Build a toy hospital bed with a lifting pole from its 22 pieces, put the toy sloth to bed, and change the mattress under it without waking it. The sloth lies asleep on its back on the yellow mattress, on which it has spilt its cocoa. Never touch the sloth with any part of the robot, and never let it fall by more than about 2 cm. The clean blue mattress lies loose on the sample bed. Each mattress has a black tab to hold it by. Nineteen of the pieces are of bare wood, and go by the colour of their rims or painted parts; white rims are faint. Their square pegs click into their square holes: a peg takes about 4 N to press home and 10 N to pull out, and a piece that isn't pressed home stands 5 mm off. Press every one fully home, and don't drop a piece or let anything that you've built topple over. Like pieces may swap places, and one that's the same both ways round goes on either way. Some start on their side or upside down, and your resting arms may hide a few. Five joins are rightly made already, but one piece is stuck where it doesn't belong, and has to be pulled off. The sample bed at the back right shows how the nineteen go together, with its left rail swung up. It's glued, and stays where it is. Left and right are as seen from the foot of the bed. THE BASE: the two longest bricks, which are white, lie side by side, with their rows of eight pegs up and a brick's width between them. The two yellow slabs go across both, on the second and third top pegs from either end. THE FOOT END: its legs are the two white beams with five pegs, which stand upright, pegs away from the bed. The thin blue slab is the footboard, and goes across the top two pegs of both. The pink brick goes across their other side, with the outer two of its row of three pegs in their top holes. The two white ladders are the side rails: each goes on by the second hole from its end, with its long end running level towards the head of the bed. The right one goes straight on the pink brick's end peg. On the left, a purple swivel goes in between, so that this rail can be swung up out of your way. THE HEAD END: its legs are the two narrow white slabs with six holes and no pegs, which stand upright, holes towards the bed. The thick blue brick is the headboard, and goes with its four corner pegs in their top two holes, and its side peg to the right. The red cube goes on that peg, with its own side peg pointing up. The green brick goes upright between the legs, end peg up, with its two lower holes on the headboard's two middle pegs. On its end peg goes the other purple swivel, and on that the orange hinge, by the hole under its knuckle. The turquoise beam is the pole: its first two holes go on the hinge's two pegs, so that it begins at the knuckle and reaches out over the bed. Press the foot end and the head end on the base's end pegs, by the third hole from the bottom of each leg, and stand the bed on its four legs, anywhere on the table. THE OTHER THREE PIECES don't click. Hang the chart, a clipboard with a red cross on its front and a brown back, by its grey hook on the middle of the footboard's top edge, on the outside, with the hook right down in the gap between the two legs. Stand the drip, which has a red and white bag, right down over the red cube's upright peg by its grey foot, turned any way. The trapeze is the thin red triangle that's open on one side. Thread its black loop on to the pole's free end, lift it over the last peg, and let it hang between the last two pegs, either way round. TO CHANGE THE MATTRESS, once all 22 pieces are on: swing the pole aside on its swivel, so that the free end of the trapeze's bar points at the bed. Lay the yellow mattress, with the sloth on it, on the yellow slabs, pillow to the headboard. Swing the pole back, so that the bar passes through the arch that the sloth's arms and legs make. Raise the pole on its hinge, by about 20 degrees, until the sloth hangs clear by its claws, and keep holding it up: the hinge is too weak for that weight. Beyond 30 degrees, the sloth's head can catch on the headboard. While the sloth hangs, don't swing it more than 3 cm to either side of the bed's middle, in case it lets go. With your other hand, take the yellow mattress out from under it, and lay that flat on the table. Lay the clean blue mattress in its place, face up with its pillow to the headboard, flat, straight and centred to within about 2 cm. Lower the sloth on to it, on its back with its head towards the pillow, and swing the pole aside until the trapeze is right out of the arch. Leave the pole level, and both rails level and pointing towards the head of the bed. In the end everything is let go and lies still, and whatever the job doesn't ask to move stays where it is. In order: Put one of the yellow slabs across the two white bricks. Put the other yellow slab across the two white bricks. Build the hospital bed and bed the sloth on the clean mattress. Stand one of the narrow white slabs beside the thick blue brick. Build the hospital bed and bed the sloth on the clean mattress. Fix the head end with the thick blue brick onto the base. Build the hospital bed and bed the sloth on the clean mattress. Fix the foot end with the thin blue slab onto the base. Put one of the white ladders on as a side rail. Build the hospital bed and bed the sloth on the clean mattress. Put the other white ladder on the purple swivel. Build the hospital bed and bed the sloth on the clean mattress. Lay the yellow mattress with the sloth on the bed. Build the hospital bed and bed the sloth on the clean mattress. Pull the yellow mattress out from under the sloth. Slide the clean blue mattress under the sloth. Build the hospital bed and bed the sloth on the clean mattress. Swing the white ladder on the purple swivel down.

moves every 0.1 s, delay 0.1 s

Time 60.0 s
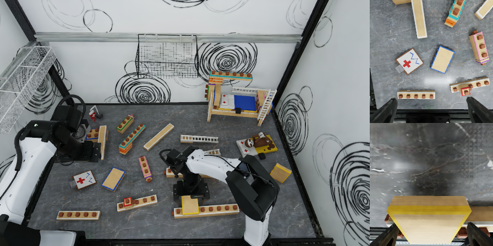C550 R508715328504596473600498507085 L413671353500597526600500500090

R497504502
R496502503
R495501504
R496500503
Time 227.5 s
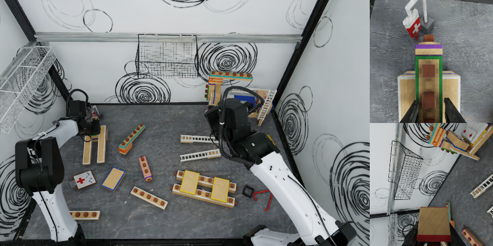C550 R523634377477542588538587468031 L393706413493583555599500513032

L500495500
L500495500
L500495499
L500494500
L500496501502500499490
L501498501
L501499501502501499490
L501501500
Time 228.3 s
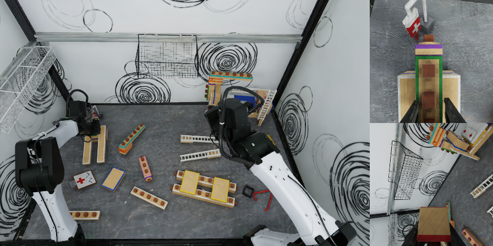C550 R523634377477542588538587468031 L393707413493583556599500513032

L500502499500500499490
L499502501500500500490
L498502503501499500490
L498503505
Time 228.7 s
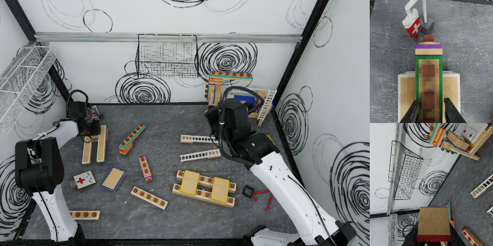C550 R523634377477542588538587468031 L393707413493582557599500513032

L499503507502500499490
L500505506
L501508505500501498490
L500511503
L499514502498500499490
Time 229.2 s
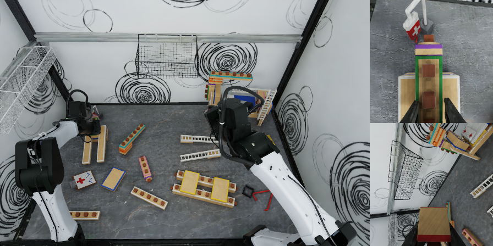C550 R523634377477542588538587468031 L393706414493581558599499513032

L498514504
L497515506499499501490
L498515509500500500490
L498514511501500500490
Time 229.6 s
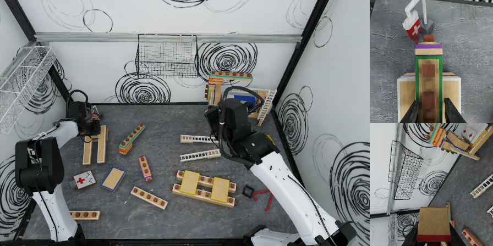C550 R523634377477542588538587468031 L393707414493582557599499513032

L499514507
L500516503
L500518501499500499490
L500518501
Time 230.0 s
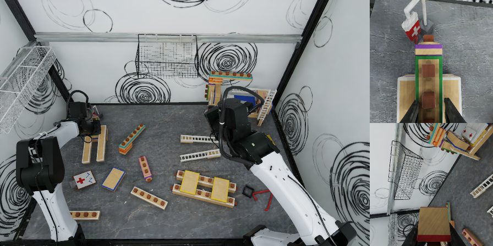C550 R523634377477542588538587468031 L393708415493581558599499513032

L500517501
L500516500
L500515500
L500500500500500500490
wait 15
L501507495496500500490
L501514490492500499490
L502521485489500498490
L503528481485500498490
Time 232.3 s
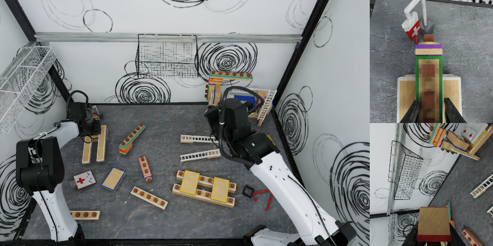C550 R523634377477542588538587468031 L393708415493581558599499513032

L503534477482500498490
L504540473479500497490
L504548469476500497490
L505553464474500496490
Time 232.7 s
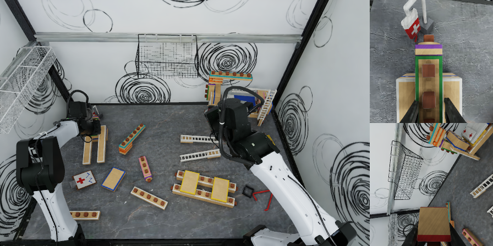C550 R523634377477542588538587468031 L393708414493582556599499513032

L506559458471500496490
L507565452468500496490
L507571447465500495490
L508578441462500495490
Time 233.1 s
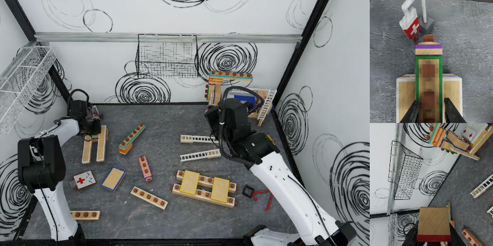C550 R523634377477542588538587468031 L393708415494584554599499513032

L508577441463500495490
L508576440464500495490
L506557456474500496490
L504538471482500497490
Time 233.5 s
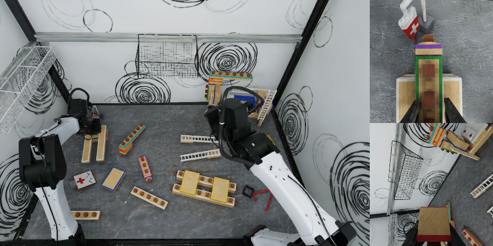C550 R523634377477542588538587468031 L393709416494585553599499513032

L502519487491500498490
L500501502499500499490
L500502501
L500503500
L500503499
L500503500
L500504499
L500504499
L500504499
L500504499
L500504499
L500504499
L500504499
L500504499
L500505500
L500505501
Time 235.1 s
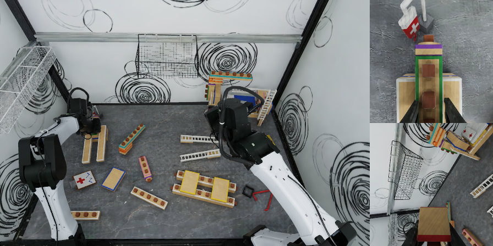C550 R523634377477542588538587468031 L393708415494585552599499513032

L500505501
L500505501
L500505501
L500505501
L500505501
L500504500
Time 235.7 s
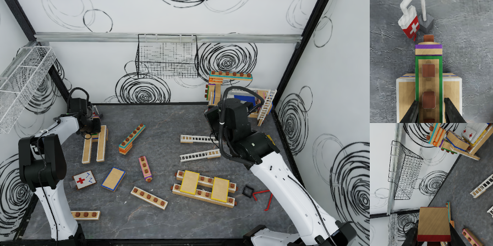C550 R523634377477542588538587468031 L393708416495585552599499513032

L500504499
L500504499
L500504499
L500504499
L500504499
L501511493495500500490
L502517487492500499490
L503523482489500499490
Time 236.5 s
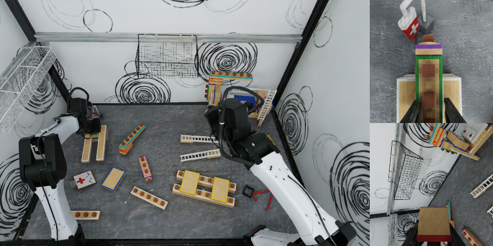C550 R523634377477542588538587468031 L393708416495585552599499513032

L504529476485500499490
L504535471482500498490
L505541466480500498490
L506547460477500498490
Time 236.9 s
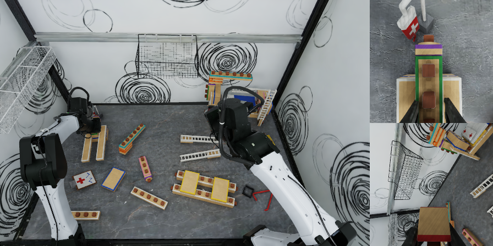C550 R523634377477542588538587468031 L393709416495586551599499513032

L506553454474500497490
L507560448470500497490
L508566443467500497490
L509572437465500496490
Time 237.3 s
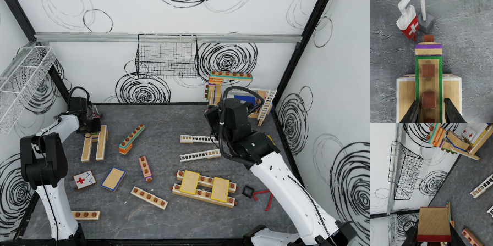C550 R523634377477542588538587468031 L393709416495587549599498513032

L510578431462500496490
L510584425459500496490
L511590419456500495490
L511589419457500495490
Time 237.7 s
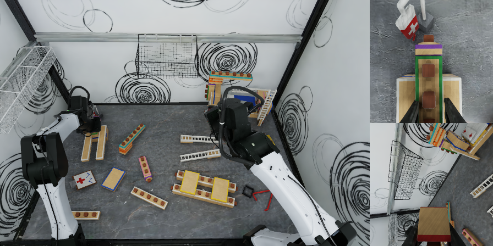C550 R523634377477542588538587468031 L393709417495588548599499513032

L511587419458500496490
L508560441470500497490
L505535461481500498490
L503515480491500500490
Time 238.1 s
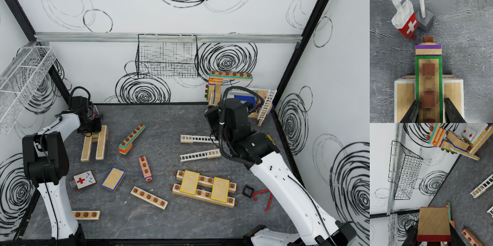C550 R523634377477542588538587468031 L393711417495588547599499512032

L500495499501499501490
L501496498
L501497497
L501498496
L500498496
L500498496
L500498496
L501498496
L501498496
L500498496
L500498496
L500498496
L501498496
L501498496
L500498496
L500498496
L500498496
L500498496
L499498496
L499498496
L500498496
L500498496
L500498496
L499498496
L499498496
L499498496
L500498496
